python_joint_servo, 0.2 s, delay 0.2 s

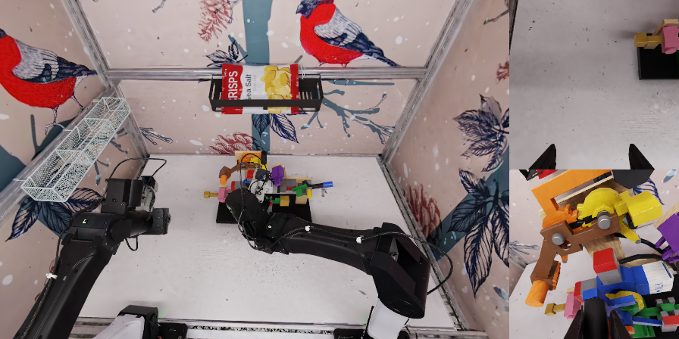R joints 59 100 72 1 47 45, 354 43 225, 94 14 -31, 1 -92 -40, 21. L joints -3 54 59 -58 -2 -4, 250 295 216, 60 1 -80, 1 -100 0, 59. Camera -120 -6 802, 70 4 -72, 3 -100 -2
right.servo_j([1.036, 1.751, 1.264, 0.018, 0.821, 0.778])
right.gripper.move(0.021)
left.servo_j([-0.053, 0.940, 1.036, -1.014, -0.041, -0.061])
left.gripper.move(0.059)

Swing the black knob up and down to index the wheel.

right.servo_j([1.065, 1.796, 1.334, -0.063, 0.879, 0.755])
right.gripper.move(0.020)
left.servo_j([-0.054, 0.935, 1.039, -1.017, -0.040, -0.056])
left.gripper.move(0.060)
